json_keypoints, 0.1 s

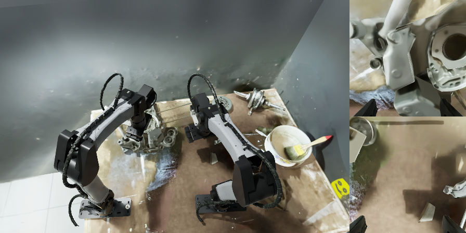R 251 -159 120, 20 5 -98, 25 -97 0, 86. L 269 86 138, 9 3 -100, 93 -36 7, 72. Camera -177 -31 922, 55 -3 -83, -4 -100 1
{"right": {"points": [226.4, -165.4, 237.8, 237.1, -107.9, 120.4, 264.0, -210.3, 120.5]}, "left": {"points": [258.3, 83.4, 257.6, 311.5, 70.0, 141.4, 225.9, 102.9, 134.8]}}

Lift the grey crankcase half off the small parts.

{"right": {"points": [225.3, -165.8, 238.0, 235.1, -108.8, 120.4, 261.9, -210.7, 120.4]}, "left": {"points": [255.0, 84.9, 255.8, 304.9, 73.5, 138.1, 219.9, 106.0, 134.1]}}
